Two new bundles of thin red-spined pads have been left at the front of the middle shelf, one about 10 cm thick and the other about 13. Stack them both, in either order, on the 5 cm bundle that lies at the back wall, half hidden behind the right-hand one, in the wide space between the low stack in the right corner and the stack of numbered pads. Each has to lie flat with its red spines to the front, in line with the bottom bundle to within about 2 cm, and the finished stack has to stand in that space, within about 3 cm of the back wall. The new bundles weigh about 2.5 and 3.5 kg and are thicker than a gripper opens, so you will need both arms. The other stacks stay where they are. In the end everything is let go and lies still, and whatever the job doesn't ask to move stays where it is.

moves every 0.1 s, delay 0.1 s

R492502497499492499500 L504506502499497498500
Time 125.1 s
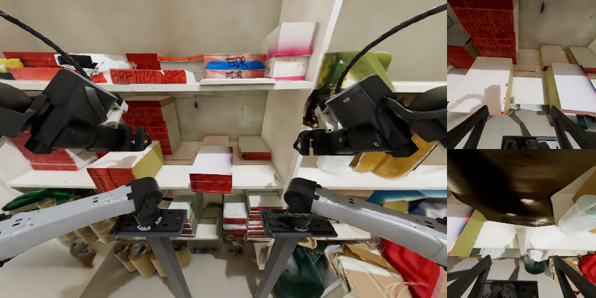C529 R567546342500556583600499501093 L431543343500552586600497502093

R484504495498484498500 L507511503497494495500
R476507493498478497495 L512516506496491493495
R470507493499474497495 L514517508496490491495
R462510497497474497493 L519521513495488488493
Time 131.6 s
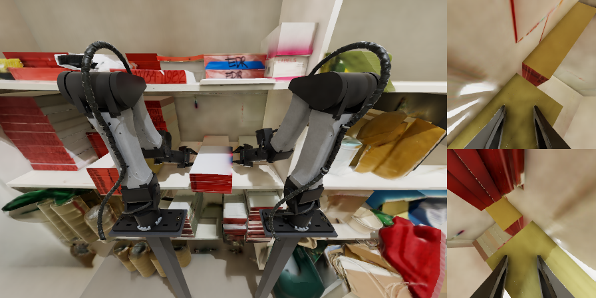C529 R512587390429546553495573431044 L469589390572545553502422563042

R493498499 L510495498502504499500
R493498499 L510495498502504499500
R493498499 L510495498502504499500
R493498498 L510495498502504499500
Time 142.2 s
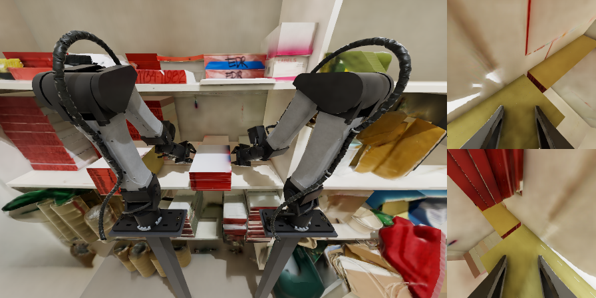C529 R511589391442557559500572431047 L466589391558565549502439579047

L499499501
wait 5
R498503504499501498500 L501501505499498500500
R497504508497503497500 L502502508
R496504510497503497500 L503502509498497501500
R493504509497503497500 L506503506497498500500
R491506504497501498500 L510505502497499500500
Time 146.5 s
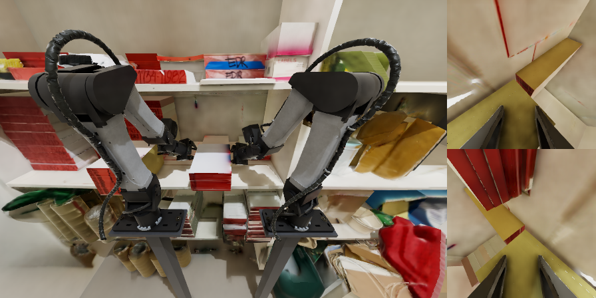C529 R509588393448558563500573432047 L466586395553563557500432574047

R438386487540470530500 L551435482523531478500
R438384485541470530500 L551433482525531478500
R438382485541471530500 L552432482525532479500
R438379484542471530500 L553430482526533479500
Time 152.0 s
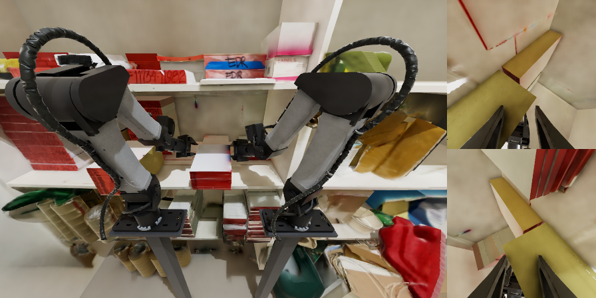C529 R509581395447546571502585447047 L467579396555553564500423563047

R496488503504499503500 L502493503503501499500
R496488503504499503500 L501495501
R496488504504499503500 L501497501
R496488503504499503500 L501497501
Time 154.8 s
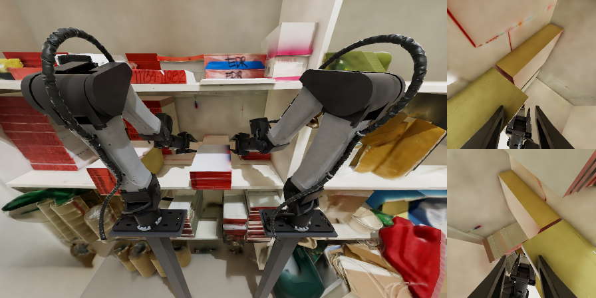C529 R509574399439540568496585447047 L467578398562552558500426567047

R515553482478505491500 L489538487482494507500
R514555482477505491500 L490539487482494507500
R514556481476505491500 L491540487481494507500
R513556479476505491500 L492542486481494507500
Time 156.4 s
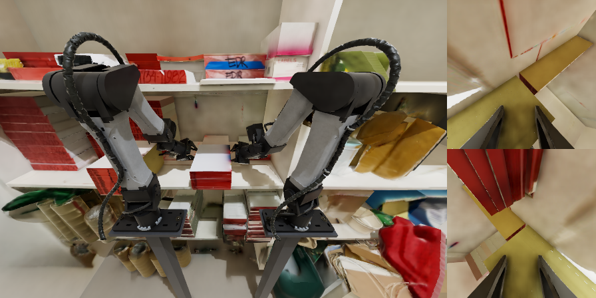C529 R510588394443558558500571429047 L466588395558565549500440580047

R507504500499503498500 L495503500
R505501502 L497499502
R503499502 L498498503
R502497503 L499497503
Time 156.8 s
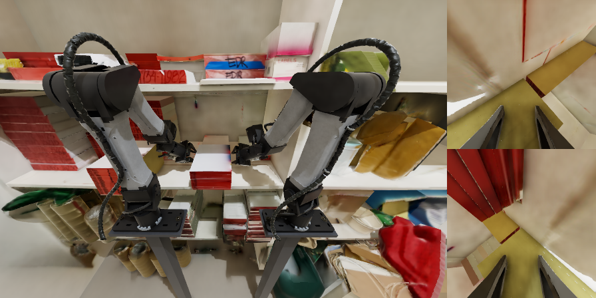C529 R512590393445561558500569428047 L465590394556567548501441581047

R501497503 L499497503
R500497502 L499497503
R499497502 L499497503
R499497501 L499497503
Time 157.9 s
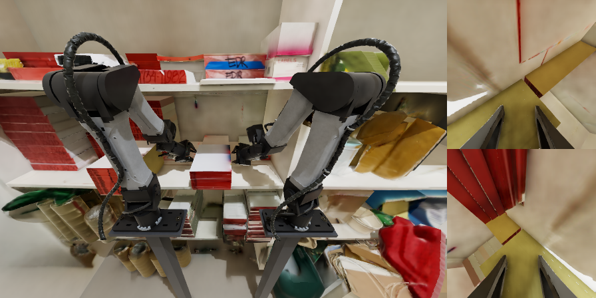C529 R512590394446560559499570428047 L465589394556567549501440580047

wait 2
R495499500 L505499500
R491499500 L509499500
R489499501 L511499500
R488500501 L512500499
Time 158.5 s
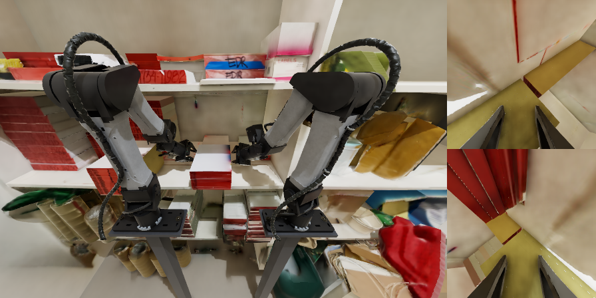C529 R510590393446560559499570428047 L466589395556566549501439580047

R488500503 L511501499
R488500504 L512502498
R487500504 L514501497
R489499504 L514501495
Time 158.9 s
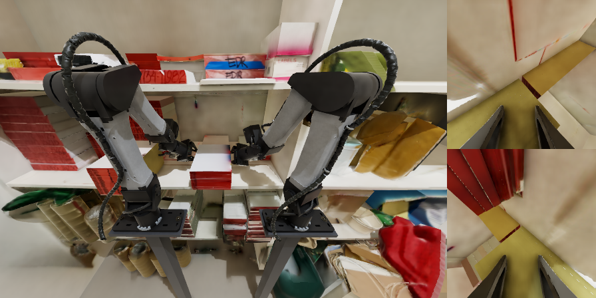C529 R509590393448561560499570429047 L466589396553568551500440580047

R489498504 L514500494
R489497503500497501500 L514500493500502497500
R489497503500497502500 L514500493500503496500
R489496502500496502500 L514500493499503496500
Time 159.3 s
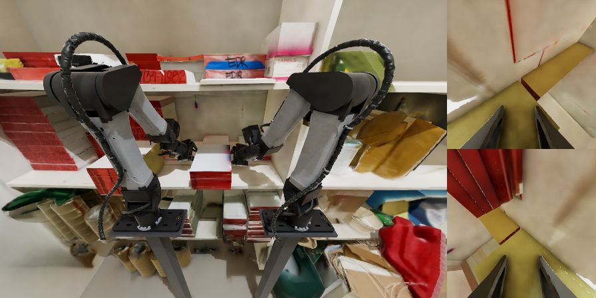C529 R509591393449561560499570428047 L466589396551568552500439579047

R489496502501496502500 L514499492499503496500
R489496501501496502500 L513499492499503496500
R490495500501496502500 L514499492499504496500
R490495500501496502500 L514499492499504496500
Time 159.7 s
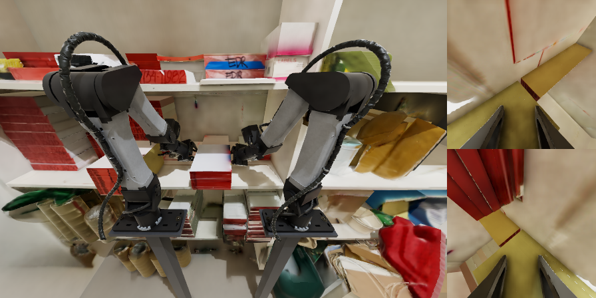C529 R509591394450562560499569428047 L466589396551568553500438579047

R490495499501496503500 L513499492498504495500
R490495499501496503500 L513499492498504495500
R490494499501496503500 L513499492498504495500
R490494499501496503500 L513499492498504495500
R490494499501496503500 L513499492498504495500
R482486495503490507500 L518495487498509491500
R474478492504484511500 L523491482498514486500
R454452489512475519500 L539476479502523479500
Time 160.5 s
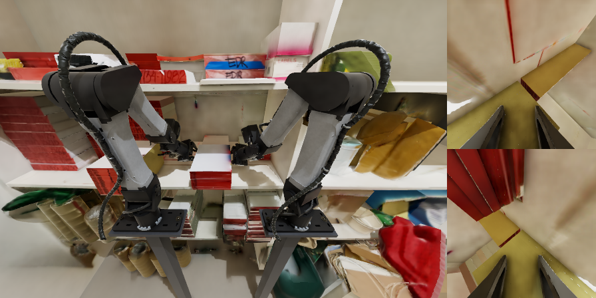C529 R509591394450562560500569428047 L466589396551568553500438579047

R435427486519466527500 L555461476505530472500
R431410489525466530500 L558451481510531472500
R428393492531464533500 L560441485515533472500
R428392492532464533500 L559440484516533472500
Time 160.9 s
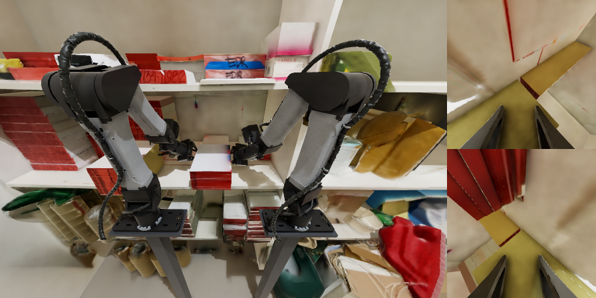C529 R509591394449561560500570429047 L466588396553566553500437578047

R429391491533464532500 L559439484517533472500
R429388489535465532500 L559436482519533472500
R430385487537465533500 L558434481521533473500
R431382486539465533500 L558431480523533473500
R432381484540466532500 L558430480524533474500
R433379483541467532500 L558430480525534475500
R433378482542467532500 L558429480526534475500
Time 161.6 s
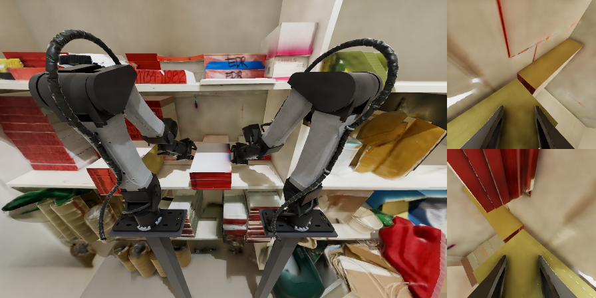C529 R509588394447558562501573432047 L466585395553563557500433574047

R434377481544468532500 L558428480527535476500
R434374480545468532500 L558427480528535477500
R434371479546468532500 L558424479530536477500
R434368477546467532500 L559423478531537477500
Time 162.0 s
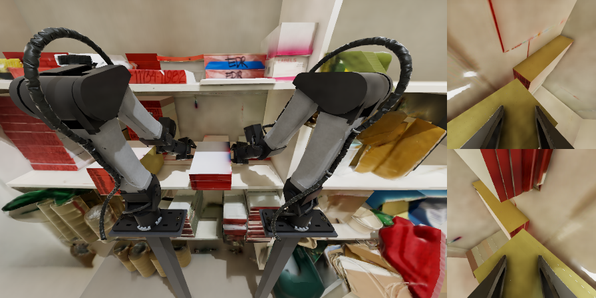C529 R509585393446553566501578438047 L466582394553559562500428569047

R434366475547467532500 L560421478532538478500
R434364473548467533500 L560420477533539479500
R434362472549466533500 L561418477533540479500
R434360470549465534500 L562417476534541480500
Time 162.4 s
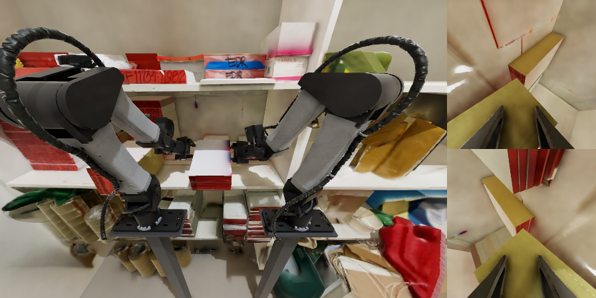C529 R509582391446547570501583444047 L466579392553553566500422563047

R434358469550465534500 L562416475534542480500
R434356467551464534500 L562414474535543480500
R434354466551464535500 L563413474536543481500
R435353465551463535500 L564412473537544481500
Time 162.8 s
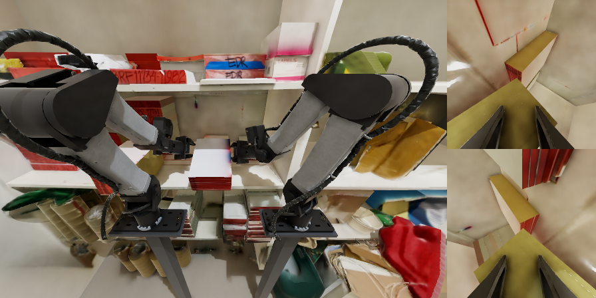C529 R508580391446544572501586448047 L466577391552550569499419559047

R435352464552463535500 L564411473537545482500
R435350463552463535500 L565410473537546482500
R435349462552463535500 L565409472538546482500
R436349461553462535500 L566409471538547483500
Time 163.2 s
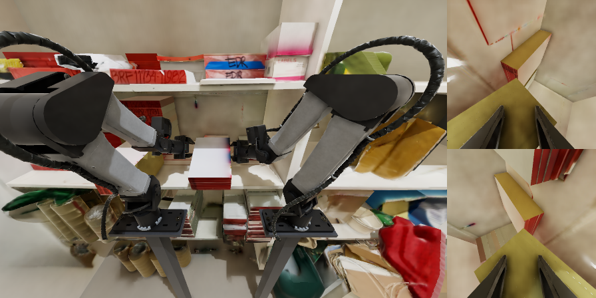C529 R508578391446540574501588452047 L466575391552547571500416555047

R436349461552462534500 L566410471537547483500
R436349461552462534500 L566410472537547483500
R436350462552461533500 L566410472536547484500
R436351462551461533500 L566411472536547484500
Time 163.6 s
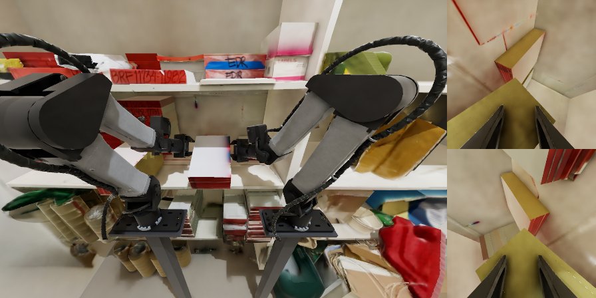C529 R508575391446537576500590456047 L466573392552543573500414550047

R436351462551461533500 L566412473535547484500
R436352462551461532500 L567411473535547484500
R436351463550460532500 L567411474534547485500
R500500500500500500500 L500500500500500500500
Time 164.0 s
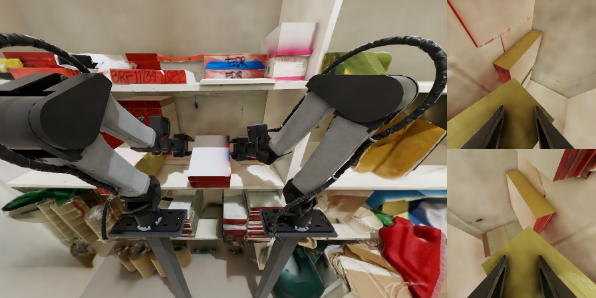C529 R506571391442530576501593464048 L463574392548546575498415553047

R500500500500500500500 L500500500500500500500
R493494494502497503500 L498506495
R491488493504496505500 L497505496
R491488493504496505500 L497505496
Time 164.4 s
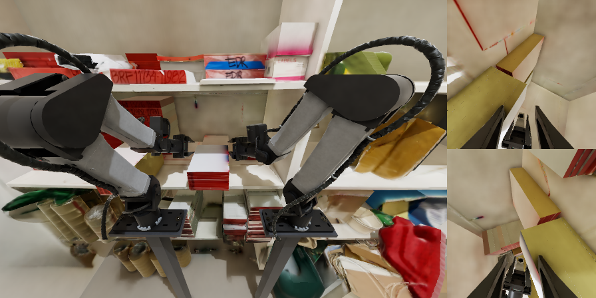C529 R507573392445532577502593462048 L464574392550544575499414551047

R491488493504495505500 L497505497
R491488493504495505500 L497505497
R491488493504495505500 L497505497
R498493494498495505500 L491509497492500499500
R504498495491496505500 L485514498486501498500
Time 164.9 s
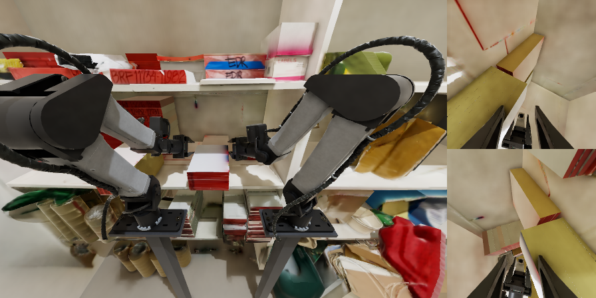C529 R507573392445532577502593462048 L464574391550545574499415552047

R505508497486496505500 L485520500482502498500
R506518501482497503500 L488522504483503500500
R506521501485499500500 L494517502488503501500
R505527501484500499500 L496517501490503502500
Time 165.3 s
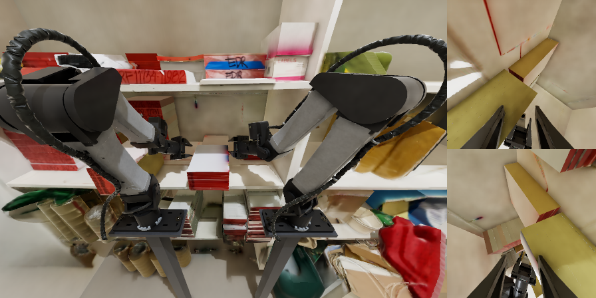C529 R507573392440536571498588453048 L461581391554556563497427568047

R505530499484501498500 L496515503491502502500
R505533499483501498500 L495515505492501502500
R505529497485500497500 L494512505494500502500
R505526496486500497500 L495510504495500502500
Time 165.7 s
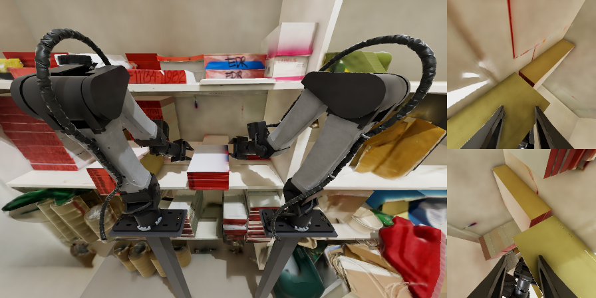C529 R507577394440543568498584445048 L462586391556561557498433574047

R505525496486500497500 L495508505495500502500
R504526495486501498500 L495508505494501502500
R504527495486501498500 L496509505494501502500
R503526494486500498500 L496510504493501502500
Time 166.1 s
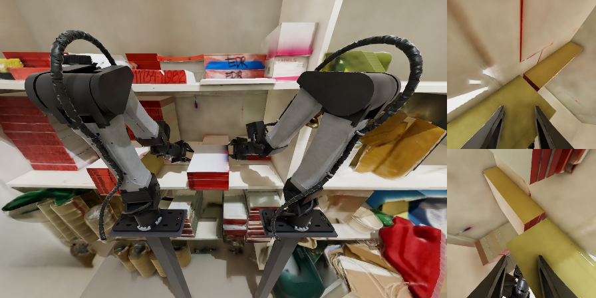C529 R507580394440546565498581441048 L462588392557563553498436577047

R503524494486500497500 L496510502494501502500
R503521493488500498500 L496507502496501503500
R503518492490500498500 L496504502498500503500
R504517492491500498500 L496502502499500503500
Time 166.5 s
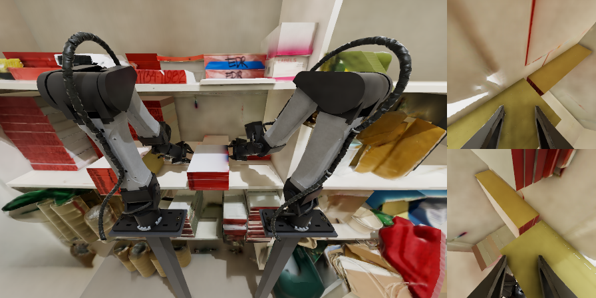C529 R507582395441550563498578437048 L462590392557565550498440580047

R503517492492499498500 L495502503
R503517492492499498500 L495502503
R503517492492499498500 L496502503
R503516492492500498500 L496503502
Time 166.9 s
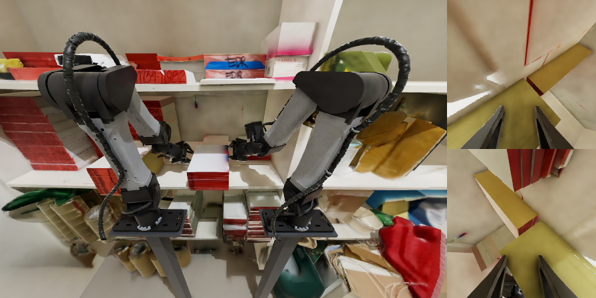C529 R507583395440551562498577436048 L462589392557565549499440580047

R504514492493500498500 L497503501
R503512493494500498500 L497502500
R503508496496500498500 L498501501
R503505498
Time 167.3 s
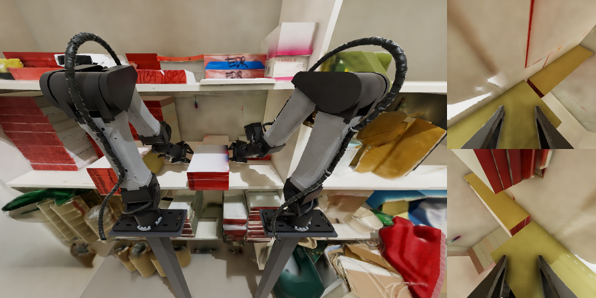C529 R507585393440555558499573431048 L461590392556567549500441580047

R503502501
R504499503
R503497504502502499500
R503497504502502499500
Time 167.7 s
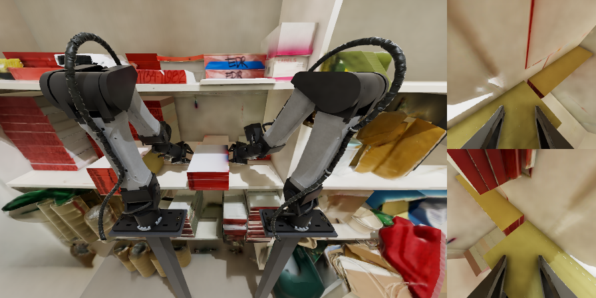C529 R507586392440556557500571430048 L461590392556567549500441580047

R503497504502502499500
R503497505503502499500
R503497504503502500500
R503497504503502500500
R502497504
R502498503
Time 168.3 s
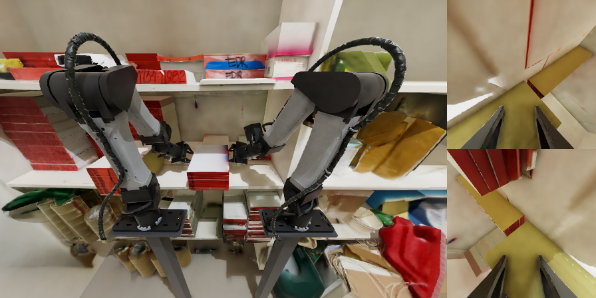C529 R507586392440556558499572430048 L461590392556567549500441580047

R502499501
hold
hold
R501502498
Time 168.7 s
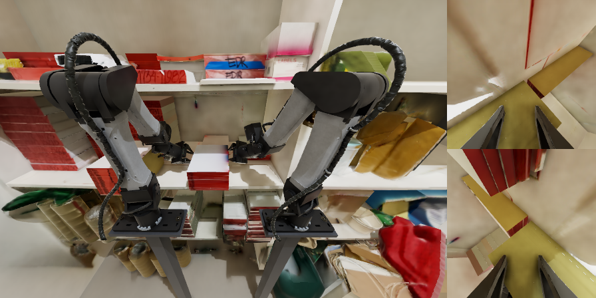C529 R507585393441554559499573432048 L461590392556567549500441580047

R501502498
hold
hold
hold
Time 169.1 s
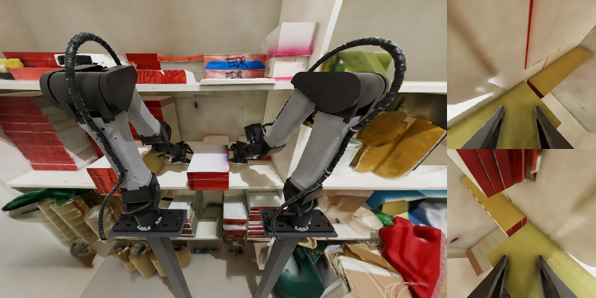C529 R507586393441555559499573431048 L461590393556567550500440580047

hold
R500505502497501497500 L505497502
R501510504495503495500 L509495504500501499500
R501510504495503495500 L509495504
R497508504496502496500 L509497502
R495506502497501498500 L508500500
R492503501497500499500 L508500498
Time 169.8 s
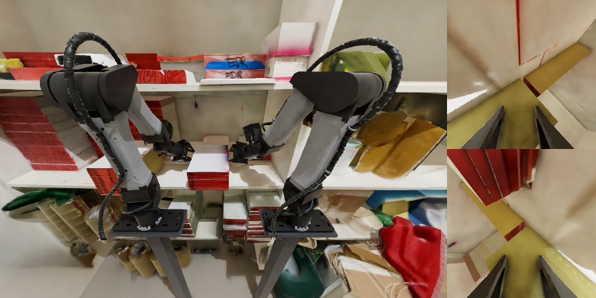C529 R508588393444558559500571430048 L463588394557566550500440580047

R490500501498499501500 L508500497500501499500
R489497501499498502500 L508499496
R488497500499497502500 L510499495500503498500
R487496500499497503500 L512498494500504497500
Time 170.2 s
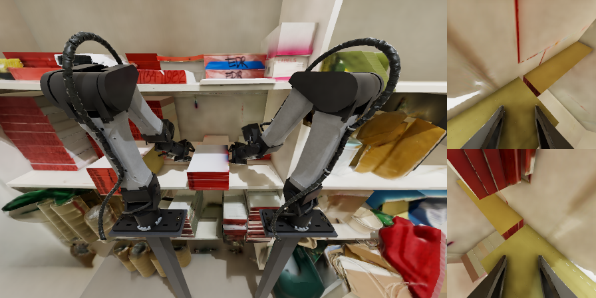C529 R506588393444558559501571430048 L464588394556566550500440580047

R487496500499496503500 L512498493500504497500
R488496501499497503500 L512498493500504497500
R488496501499497503500 L512498493500504497500
R488496501499497503500 L512498493500504497500
R488496501499497503500 L512498493500504497500
R488496501499497503500 L511498493500504497500
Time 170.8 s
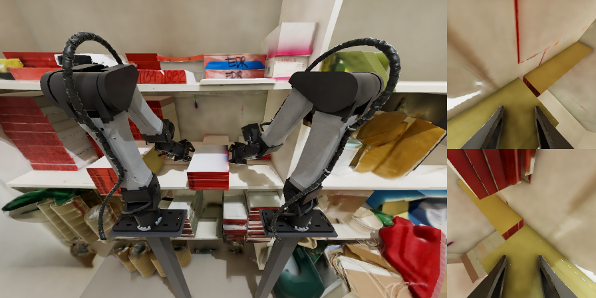C529 R507588393444559559501571430048 L464588394556566550500440580047

R488495500499496503500 L511498493500504496500
R488494499500496503500 L511498493500504496500
R488494498500496504500 L511498493500504496500
R488494498501496504500 L511498493499504496500
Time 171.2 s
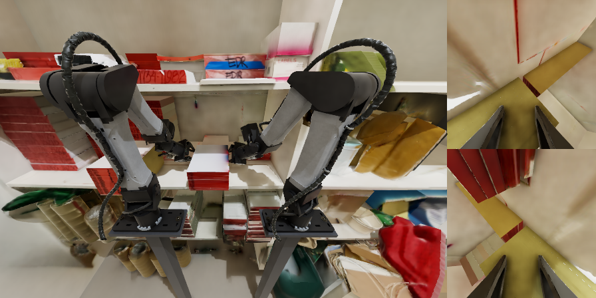C529 R506588393445560559501570429048 L464588394556566550500439580047

R489494498501496504500 L511498493499504496500
R488493498501496504500 L511498493499504496500
R488493498501496504500 L511498493499504496500
R488493498501496504500 L511498493499504496500
R481488495502493506500 L516495492499507494500
R474482492502489508500 L522492490499509491500
R455457490509480516500 L538479486502517484500
R436432487516472524500 L553465483506524477500
R432415490523470527500 L555455487510526476500
R428398493529469530500 L557445490515528475500
R429397492530469530500 L556443490516528475500
R430396491531469530500 L556442489517528475500
R430393490532469530500 L556440488519528476500
R431390488534470531500 L556437487521529476500
R431386486537470531500 L555434486524529476500
R433383485539470531500 L555432485525529476500
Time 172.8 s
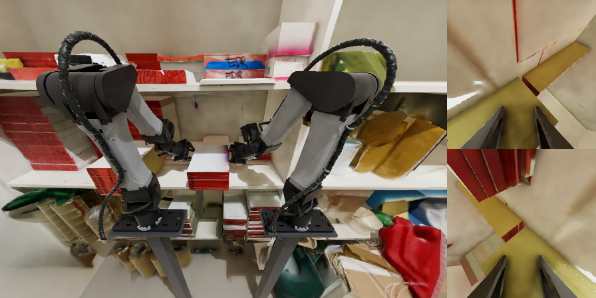C529 R506588393446559559501571430048 L464588394555565552500438578047

R434380484541470532500 L555429485527530477500
R435377484542470532500 L555428486528531477500
R434374482543470532500 L556426485529532478500
R434370481544470533500 L557424485530533478500
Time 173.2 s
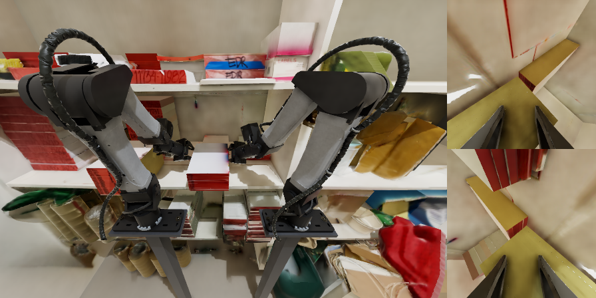C529 R506585392446555563501576435048 L463584393554561557499432573047

R434367479545469534500 L557422484532534478500
R434364478546468535500 L558420484533536478500
R434362477547468535500 L558419483533537478500
R434359475548467535500 L559418482534538479500
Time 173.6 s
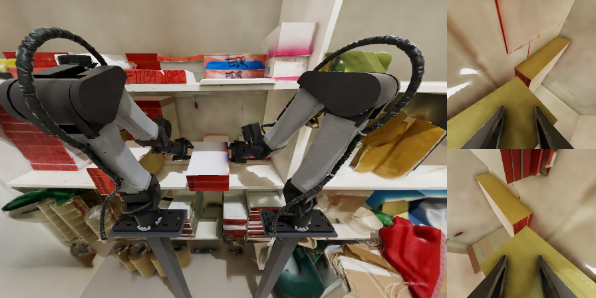C529 R506582391446551568501580441048 L463581392554557562499426568047

R434357474549467536500 L559416482535538479500
R434355473549466536500 L560415481535539479500
R434354474549466536500 L560415482535540480500
R435353474549467536500 L559414483536540481500
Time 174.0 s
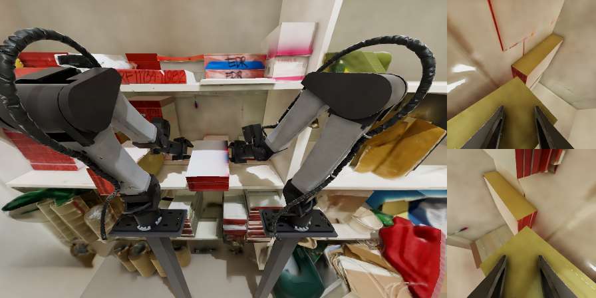C529 R506580391446547570501583445048 L463579391553554565499423564047

R436353474549467536500 L559414483536540481500
R436354473548466535500 L559415482535540482500
R437355472548466535500 L560416482534541482500
R437355472548466535500 L560416482534541482500
